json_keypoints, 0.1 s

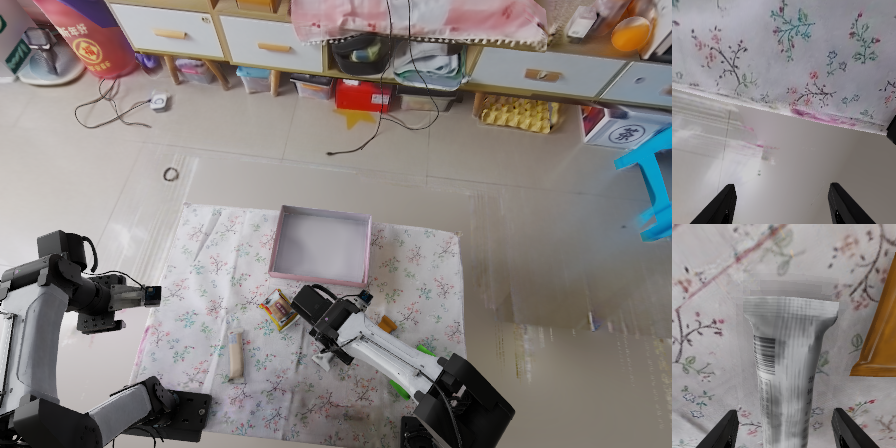R 176 -54 30, 0 0 -100, -53 -85 0, 64. L 180 410 124, -1 0 -100, -97 -24 0, 62. Camera 70 -48 920, 41 3 -91, 10 -99 2
{"right": {"points": [176.7, -53.8, 150.1, 198.5, -18.6, 29.9, 154.3, -89.7, 30.2]}, "left": {"points": [180.4, 409.4, 243.8, 139.9, 400.0, 123.9, 219.5, 419.9, 123.6]}}

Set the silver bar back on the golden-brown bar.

{"right": {"points": [175.7, -55.1, 136.7, 197.8, -19.3, 16.7, 153.3, -91.1, 16.8]}, "left": {"points": [180.5, 409.5, 243.6, 139.6, 399.9, 123.7, 220.2, 420.1, 123.5]}}
